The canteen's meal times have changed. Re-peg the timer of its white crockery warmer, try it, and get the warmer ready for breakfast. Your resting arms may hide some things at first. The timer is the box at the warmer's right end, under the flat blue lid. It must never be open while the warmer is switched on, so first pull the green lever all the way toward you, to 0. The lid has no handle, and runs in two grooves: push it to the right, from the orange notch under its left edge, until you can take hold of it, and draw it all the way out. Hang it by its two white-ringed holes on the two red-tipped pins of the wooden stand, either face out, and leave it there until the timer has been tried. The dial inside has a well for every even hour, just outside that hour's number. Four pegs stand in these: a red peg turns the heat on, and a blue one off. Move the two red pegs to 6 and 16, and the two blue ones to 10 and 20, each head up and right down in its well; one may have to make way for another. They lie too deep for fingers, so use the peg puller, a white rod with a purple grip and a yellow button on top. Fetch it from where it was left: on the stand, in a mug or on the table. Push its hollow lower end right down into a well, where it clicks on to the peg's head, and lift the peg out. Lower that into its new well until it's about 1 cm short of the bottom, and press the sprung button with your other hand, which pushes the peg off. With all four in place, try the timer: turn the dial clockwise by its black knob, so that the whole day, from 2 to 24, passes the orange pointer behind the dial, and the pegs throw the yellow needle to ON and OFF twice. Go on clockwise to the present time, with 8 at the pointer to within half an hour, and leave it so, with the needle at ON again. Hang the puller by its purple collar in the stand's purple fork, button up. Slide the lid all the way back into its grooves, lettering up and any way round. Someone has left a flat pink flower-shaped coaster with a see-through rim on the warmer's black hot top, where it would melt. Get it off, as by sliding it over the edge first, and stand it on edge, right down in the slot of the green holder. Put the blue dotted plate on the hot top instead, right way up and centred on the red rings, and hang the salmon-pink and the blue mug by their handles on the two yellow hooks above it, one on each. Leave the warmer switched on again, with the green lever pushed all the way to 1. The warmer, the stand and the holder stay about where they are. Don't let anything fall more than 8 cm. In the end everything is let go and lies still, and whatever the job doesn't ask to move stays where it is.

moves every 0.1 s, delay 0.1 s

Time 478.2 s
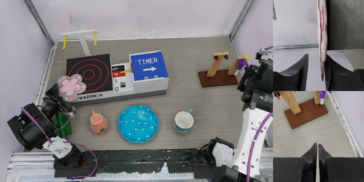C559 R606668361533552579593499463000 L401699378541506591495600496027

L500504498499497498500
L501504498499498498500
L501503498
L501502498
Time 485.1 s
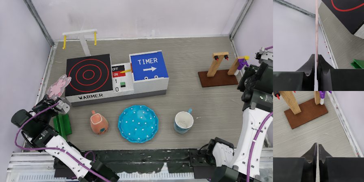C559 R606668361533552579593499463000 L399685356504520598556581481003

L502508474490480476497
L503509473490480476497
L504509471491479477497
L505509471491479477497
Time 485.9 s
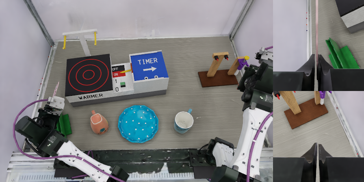C559 R606668361533552579593499463000 L400690341479537590587550500003

L512511470494478480497
L512512474495478481497
L512512477496479482497
L510510483496482485497
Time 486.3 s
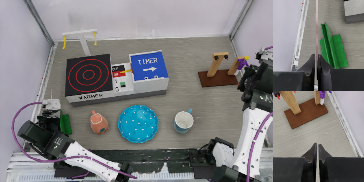C559 R606668361533552579593499463000 L404694334469546583593534516003

L505508485497483488497
L499506487496483490497
L495505489496484491497
L492506490494485492497
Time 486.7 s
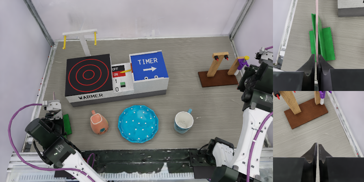C559 R606668361533552579593499463000 L407698332469553579595523522003

L490506492494488493497
L492507495492491493497
L494506497493495494497
L496505499494497495497
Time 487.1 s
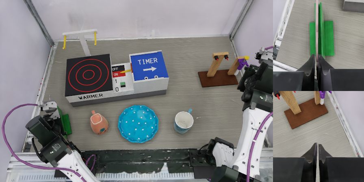C559 R606668361533552579593499463000 L405701330466561572594516530003

L496501499496498498497
L496498499
L497496499
L497496499
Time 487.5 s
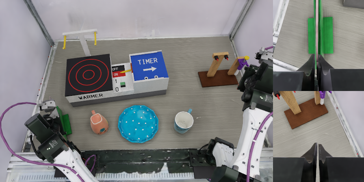C559 R606668361533552579593499463000 L405702330468564570594514531003

L497496500
L497496500
L497496500
L497495500
L497495500
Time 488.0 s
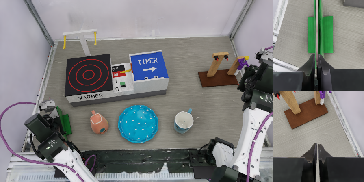C559 R606668361533552579593499463000 L405703330468565569594513531003

L498495500
L498496500
L499498500
hold
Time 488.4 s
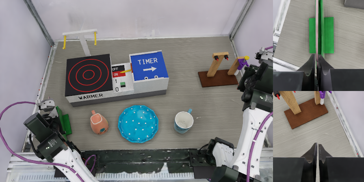C559 R606668361533552579593499463000 L404701330466564569594515532003

hold
hold
L500499500499500497497
L500497500497500494497
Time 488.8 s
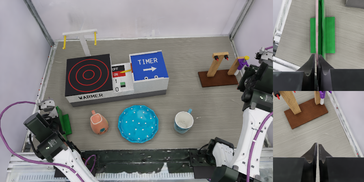C559 R606668361533552579593499463000 L404701330466564568594516532003

L500496500495500491497
L504496501494502489497
L506497501494503488497
L507497500495503488497
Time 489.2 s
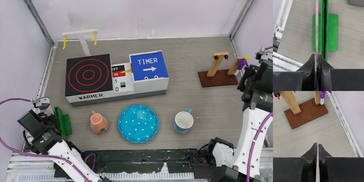C559 R606668361533552579593499463000 L402699329469571563594512533003

L507497499495502488497
L508497499495502487497
L510497499494502487497
L510497499494502486497
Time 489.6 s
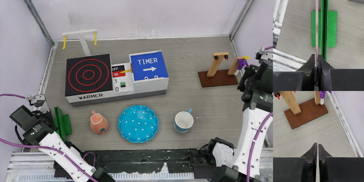C559 R606668361533552579593499463000 L401698329475578557594505534003

L510499499496502489497
L511501499498502492497
L511502499500502494497
L511501499501502495497
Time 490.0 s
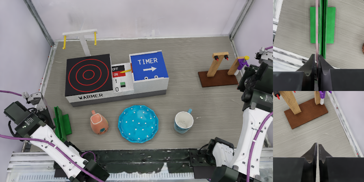C559 R606668361533551579593499463000 L401697329480582554594501534003

L510501500501502496497
L510500500501501496497
L509500500501501496497
L507500500502501497497
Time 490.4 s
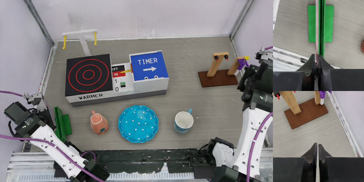C559 R606668361533551579593499463000 L402698328482583554594499533003

L504499500
L502499501
hold
hold
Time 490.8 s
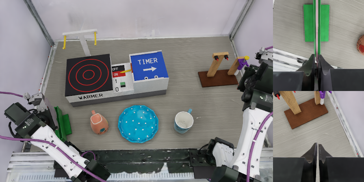C559 R606668361533551579593499463000 L404697329484582555595496532003

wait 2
L499505500499500502497
L499509501
L499514501498499503497
L498520500497497502497
L495526499497496502497
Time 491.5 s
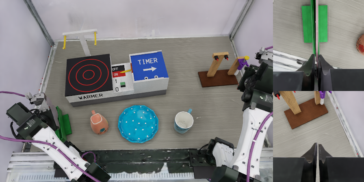C559 R606668361533551579593499463000 L405699329485582556596497529003

L493526499498495502497
L492524498498495502497
L494528496496495500497
L497531493494496498497
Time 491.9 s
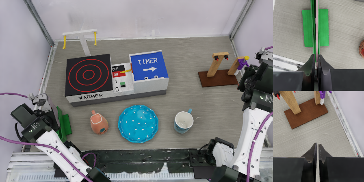C559 R606668361533551579593499463000 L404703330481580558595500530003

L499524495495496498497
L499519496497497499497
L498517498498497499497
L498517498498497500497
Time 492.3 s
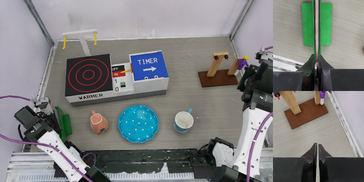C559 R606668361533551579593499463000 L404707329482581555595500531003

L497517499498497500497
L497514499
L497510499
L497508499
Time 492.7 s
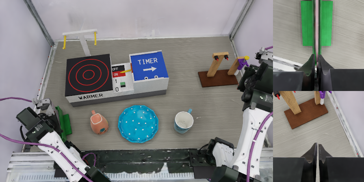C559 R606668361533551579593499463000 L404710329483582555595499531003

L497507499
L497507499
L497507499
L497506499
L497504499
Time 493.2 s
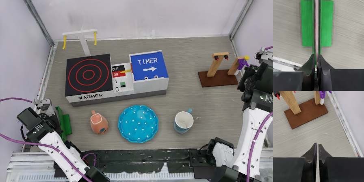C559 R606668361533551579593499463000 L404711329482582554595499532003

L497502499
L497500500
L498500500
L498500500
L498500500
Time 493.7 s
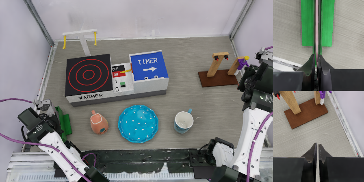C559 R606668361533551579593499463000 L404712329482582554594499533003

L498500500
hold
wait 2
L499499500501500500521
L499499500501500500521
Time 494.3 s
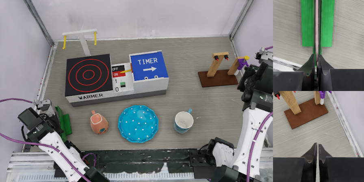C559 R606668361533551579593499463000 L404712329481582553594500534004

L500499500500501500518
L503500499
L504501499
L504501498
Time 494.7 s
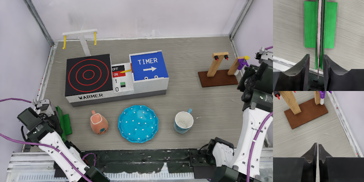C559 R606668361533551579593499463000 L403711329480582554594501534023

L504501499
L504501499
L504501499
L504492495
L505483491
L506474489
L506468489
L509469489
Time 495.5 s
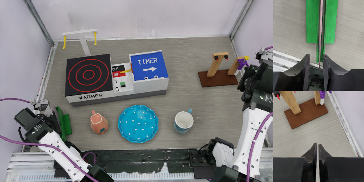C559 R606668361533551579593499463000 L403705326478582553594502535023

L512471488501502497500
L512473489500503497500
L513474489500503496500
L512466498499511499500
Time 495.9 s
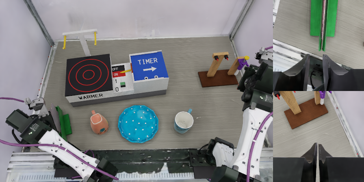C559 R606668361533551579593499463000 L404696322477582553593503536023

L510457506498519502500
L508450513498525505500
L506449515497527506500
L506457513497525507500
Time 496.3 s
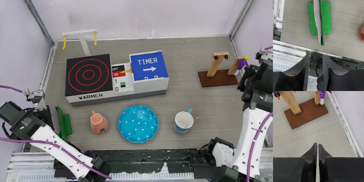C559 R606668361533551579593499463000 L405681326484581556598509516023

L506464512496524508500
L507474511496524509500
L506480511496523510500
L505485512497523511500
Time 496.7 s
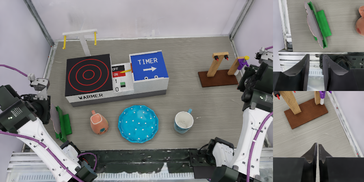C559 R606668361533551579593499463000 L408671331493581558598517489023

L505488513498523512500
L505490514499523512500
L505490515500523512500
L506490517501522513500
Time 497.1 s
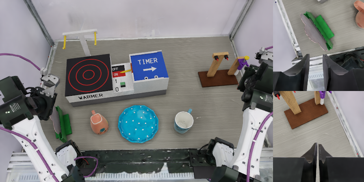C559 R606668361533551579593499463000 L411669335500582558590525464023

L507490520502523513500
L509491521504523514500
L508491523506523514500
L510492524507522514500
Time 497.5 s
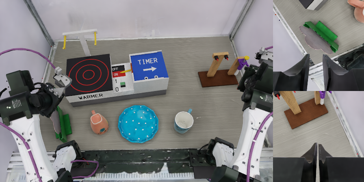C559 R606668361533551579593499463000 L416668339508582557574533442023

L511493524507522513500
L514496523507523512500
L515499523507522512500
L518502522507523512500
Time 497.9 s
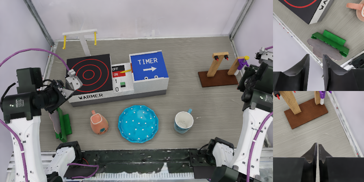C559 R606668361533551579593499463000 L421666344514580558553543427023

L521502521508523512500
L522502520509523511500
L524502519510522510500
L525502517512522510500
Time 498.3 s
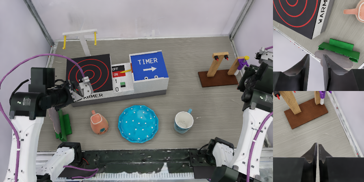C559 R606668361533551579593499463000 L430669348522580556528550418023

L527502515512522509500
L529502513513522509500
L530503513513522508500
L531505510513522507500
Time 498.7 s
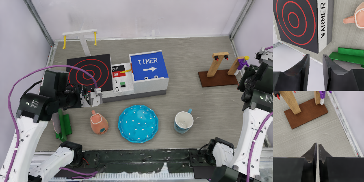C559 R606668361533551579593499463000 L440672349531578554501557418023

L531507508513522507500
L532510504513522506500
L532512500512523506500
L531517495510523505500
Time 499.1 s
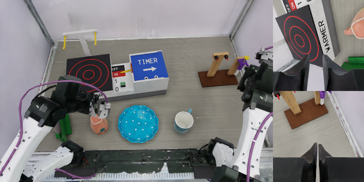C559 R606668361533551579593499463000 L450677348539577550476561425023

L529520491508523505500
L520513494506516503500
L519516492506515503500
L520518491505515502500
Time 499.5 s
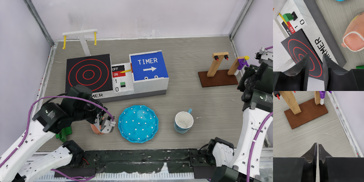C559 R606668361533551579593499463000 L457684344545578543457561434023

L518520491505514502500
L517524489504514502500
L516526490505514502500
L517530488505515502500
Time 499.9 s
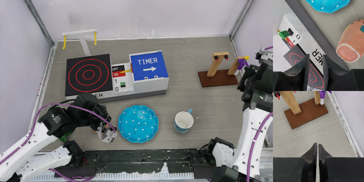C559 R606668361533551579593499463000 L461693338548580536444559443023

L516534488505515502500
L515534489505514501500
L515533490505513500500
L514523494505510499500
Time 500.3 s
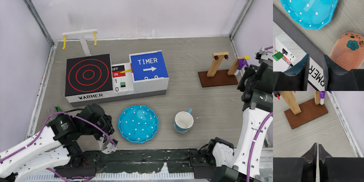C559 R606668361533551579593499463000 L464707332549583527431556453023

L513518496505508498500
L513514498505507497500
L511515498504506498500
L509513498504505498500
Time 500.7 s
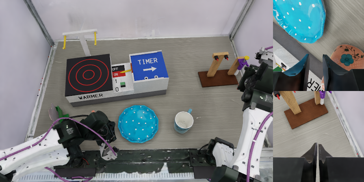C559 R606668361533551579593499463000 L467714329550583523426555461023

L509509499504504498500
L508508499503504498500
L507507500503503498500
L506507501503502498500
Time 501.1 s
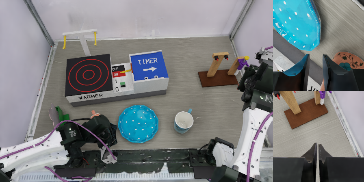C559 R606668361533551579593499463000 L468717328551583522425556465023

L506508500502502499500
L506508499502503499500
L505506500
L504504501
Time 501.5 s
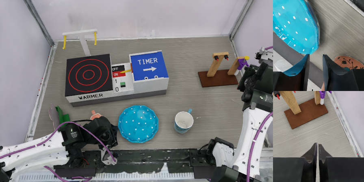C559 R606668361533551579593499463000 L469719327552583521423556468023

L503502502
L503501502
L502501502
L502501501
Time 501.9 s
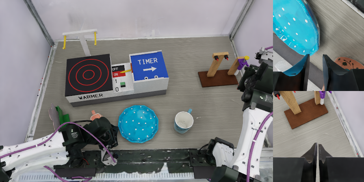C559 R606668361533551579593499463000 L469719327552583521423556469023

L502501501
hold
hold
hold
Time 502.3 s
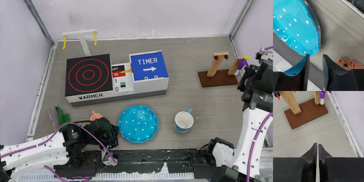C559 R606668361533551579593499463000 L470720327553582521424557470023

hold
hold
hold
hold
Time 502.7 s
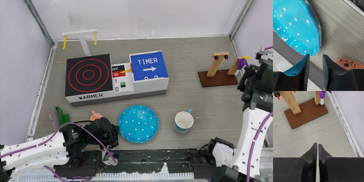C559 R606668361533551579593499463000 L470720328553582522424557470023

L501505501
L504509502500498500500
L506512503
L508512505
L510508506
L511506507501498497500
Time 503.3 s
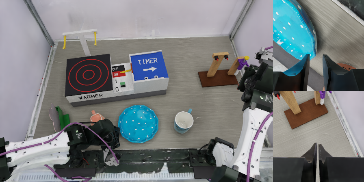C559 R606668361533551579593499463000 L471725328550584521422555469023

L512505506501499497500
L511506506501499497500
L509503505501499497500
L508502504501499497500
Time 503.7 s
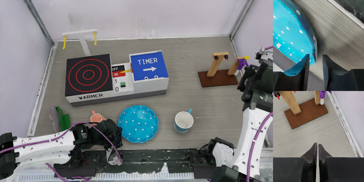C559 R606668361533551579593499463000 L473728329550584521422554468023

L509501504501499497500
L507501504501499497500
L506502503
L506502503
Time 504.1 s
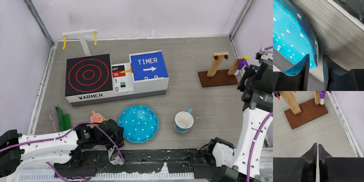C559 R606668361533551579593499463000 L474729330550584522423555468023

L506502503
L507503503
L505502502
L504500502
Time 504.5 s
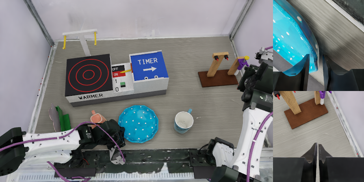C559 R606668361533551579593499463000 L476730331552582523424557468023

L501500500
hold
hold
L499500500500500500477
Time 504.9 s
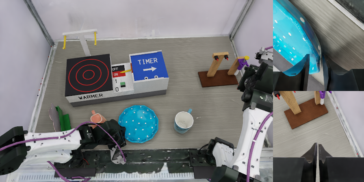C559 R606668361533551579593499463000 L477730331552582523424557468023

L499500499500500500477
L499500499500500500485
hold
hold
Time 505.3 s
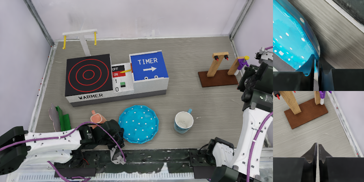C559 R606668361533551579593499463000 L476731331552583523424556468005

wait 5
L500496500
L500493500
L500488500
L501483500
L504473501
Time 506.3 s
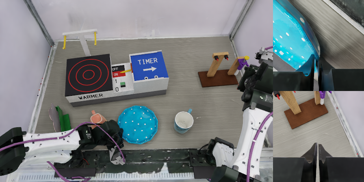C559 R606668361533551579593499463000 L474731330550584522423555467005

L507464503
L511454505501500496496
L514446507503500494496
L518451509504500491496
